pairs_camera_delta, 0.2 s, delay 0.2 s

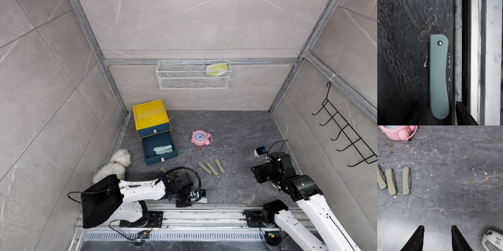R 329 210 746, -16 3 99, 97 -21 16, 33. L 6 389 798, 41 60 69, -1 76 -65, 41. Camera 875, -1 -65 -76

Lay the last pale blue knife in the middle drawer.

R: position x=+0 y=+0 z=+0 rotation rx=+0.0 ry=+0.0 rz=+0.0 grip=-1 | L: rotation rx=+0.0 ry=+0.1 rz=+0.0 grip=-32
